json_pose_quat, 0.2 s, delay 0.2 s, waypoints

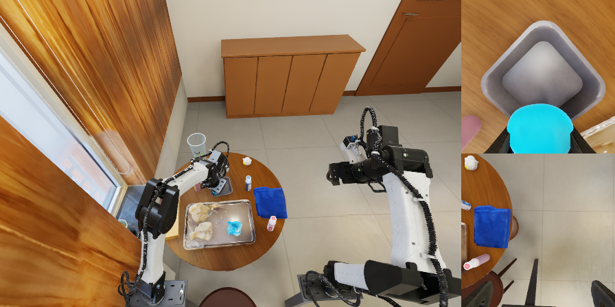R 272 -351 311, 46 2 -89, 3 -100 -1, 94. L 404 99 51, 22 -10 -97, -53 -84 -4, 45. Camera -100 26 871, 66 0 -75, -3 -100 -3
{"right": {"position": [0.272, -0.351, 0.311], "rotation": [0.009, -0.972, -0.011, -0.235], "gripper": 0.094}, "left": {"position": [0.404, 0.099, 0.051], "rotation": [0.016, 0.953, -0.279, 0.118], "gripper": 0.045}}

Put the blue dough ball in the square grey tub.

{"left": {"position": [0.410, 0.092, 0.037], "rotation": [0.036, 0.947, -0.294, 0.125], "gripper": 0.043}}
